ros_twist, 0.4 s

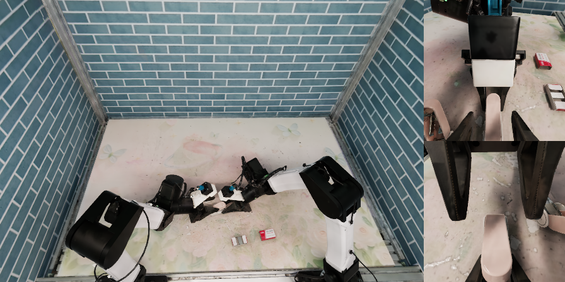R 257 14 13, -22 80 -56, 97 26 0, 26. L 247 54 68, 22 -88 -43, -97 -25 2, 44. Camera -142 87 880, 64 -3 -77, -3 -100 2

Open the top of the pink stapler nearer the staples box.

right_twist: {linear: {x: -0.002, y: 0.003, z: -0.001}, angular: {x: 0.01, y: 0.00, z: 0.01}}
right_gripper: {position: 0.020}
left_twist: {linear: {x: 0.001, y: 0.000, z: 0.001}, angular: {x: 0.00, y: -0.01, z: 0.00}}
left_gripper: {position: 0.045}
